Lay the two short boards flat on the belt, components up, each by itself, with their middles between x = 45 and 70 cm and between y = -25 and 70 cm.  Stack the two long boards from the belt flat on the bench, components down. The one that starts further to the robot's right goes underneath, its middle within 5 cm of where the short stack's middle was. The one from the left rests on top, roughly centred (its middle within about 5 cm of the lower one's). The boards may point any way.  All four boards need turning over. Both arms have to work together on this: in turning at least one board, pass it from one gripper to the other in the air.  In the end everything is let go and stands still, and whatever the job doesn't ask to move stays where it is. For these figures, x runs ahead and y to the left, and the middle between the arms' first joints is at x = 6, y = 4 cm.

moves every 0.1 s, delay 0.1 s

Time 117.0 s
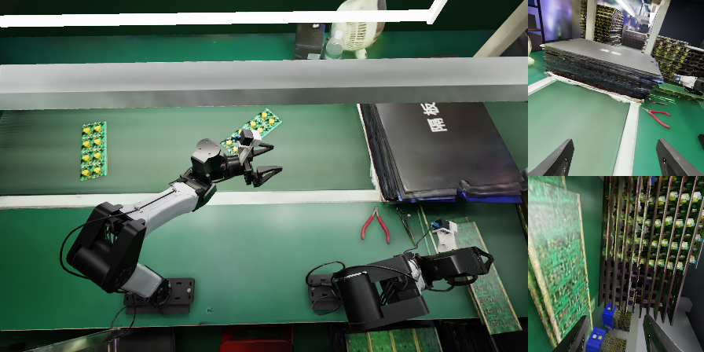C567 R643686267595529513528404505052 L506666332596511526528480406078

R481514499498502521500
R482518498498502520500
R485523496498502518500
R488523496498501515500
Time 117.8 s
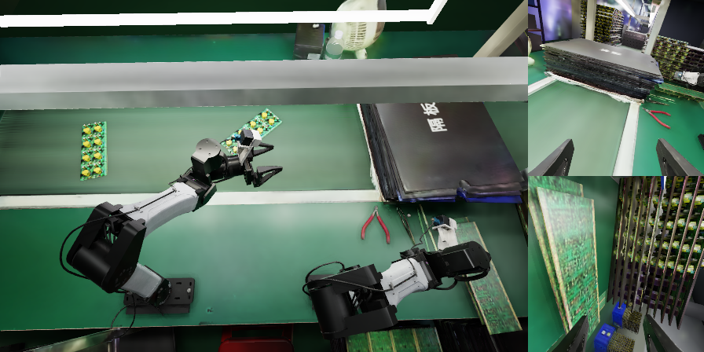C567 R639686267590542512541409507052 L506666332596511526528480406078

R495509499500501506500
R495508499500501505500
R496507499500500504500
R497506499500500503500
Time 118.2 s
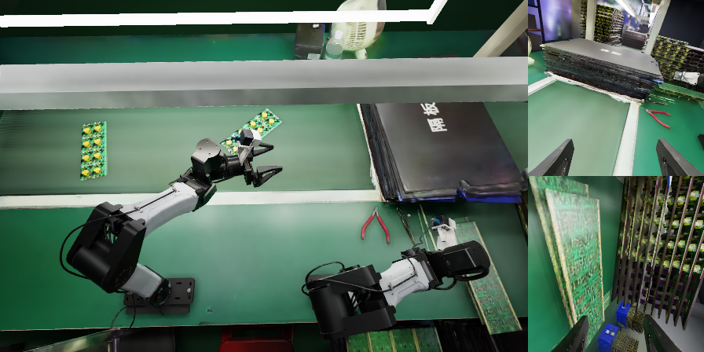C567 R638688267588545511545411506052 L506666332596511526528480406078

R499503499
hold
hold
hold
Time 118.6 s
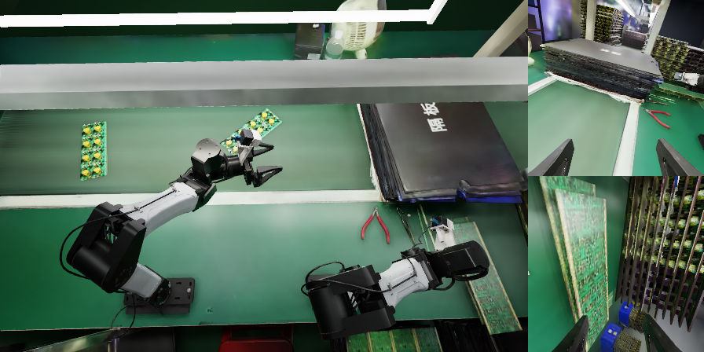C567 R637689267588547511547412506052 L506666332596511526528480406078

hold
hold
hold
hold
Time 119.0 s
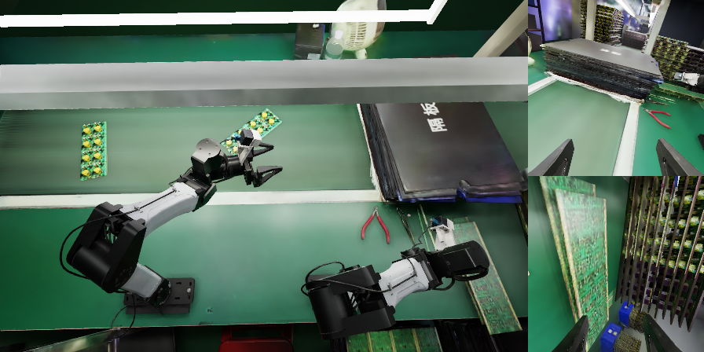C567 R637689267588547511547412506052 L506666332596511526528480406078

hold
hold
hold
hold
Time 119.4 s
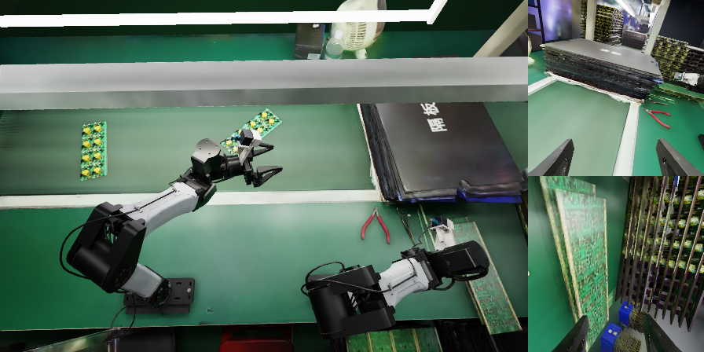C567 R637689267588547511547412506052 L506666332596511526528480406078

hold
hold
hold
hold
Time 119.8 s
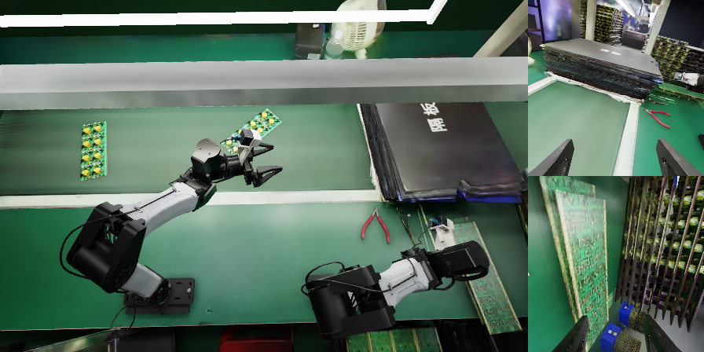C567 R637689267588547511546412506052 L506666332596511526528480406078

done
